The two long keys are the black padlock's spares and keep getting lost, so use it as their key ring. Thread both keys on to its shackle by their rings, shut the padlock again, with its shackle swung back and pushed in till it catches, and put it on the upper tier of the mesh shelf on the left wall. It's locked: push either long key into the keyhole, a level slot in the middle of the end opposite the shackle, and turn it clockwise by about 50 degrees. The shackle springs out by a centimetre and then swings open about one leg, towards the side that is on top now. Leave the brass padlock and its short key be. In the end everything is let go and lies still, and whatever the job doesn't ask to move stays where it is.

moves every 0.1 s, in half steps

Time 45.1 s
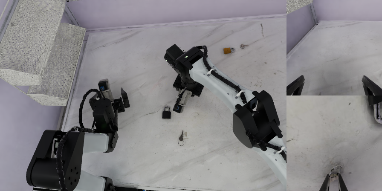C562 R503709346497600506412495547014 L423695351483535592598510515096

R502508498
hold
hold
hold
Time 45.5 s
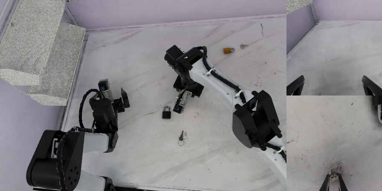C562 R503710346498600506412495547014 L423695351483535592598510515096

R502480500502500502490 L512524483476514523474
R502462498504500504490 L524546463451530544474
R492428503511502511490 L543536455439548563486
R483394510518504520490 L560510459440562573500
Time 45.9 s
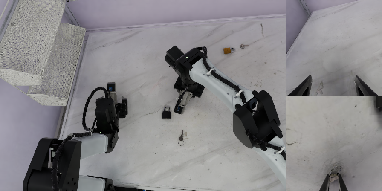C562 R504709345498600505412496548014 L426699346486549586595530499071

R479368512520514536490 L568494464442572577500
R477352513522524548490 L568496460443576579500
R480352504517532560490 L565500454441580579500
R488362503514540567490 L563500451442584577500
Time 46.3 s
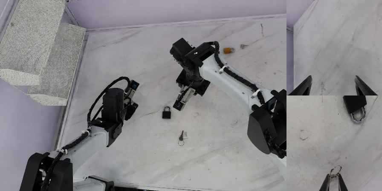C562 R505696343485598510420482557014 L438695344495566575570556456071

R492372499510540569490 L561494451444588575500
R488372497508540574490 L561492449448590570500
R483366496507538576490 L561492449447592568500
R483360494507536578490 L560500445447594568500
